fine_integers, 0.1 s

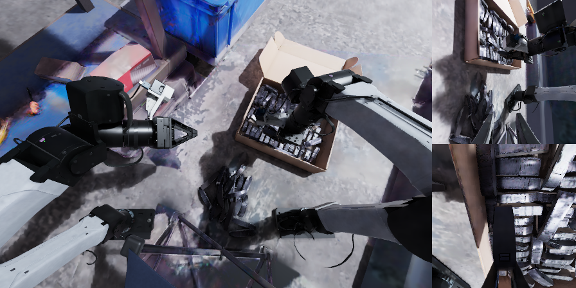R 263 -229 98, -9 1 -100, 88 -47 -9, 15. L 228 60 241, 17 -86 -48, -28 -51 81, 26. Camera 87 -1 610, 29 -1 -96, -1 -100 0
26265,-22925,9817,-26434,-15852,1157,1484,22765,6004,24079,20863,-1945,3550,2593

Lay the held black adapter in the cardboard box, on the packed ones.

28167,-24654,7685,-27053,-17127,861,0,22764,6004,24082,20862,-1945,3550,2590
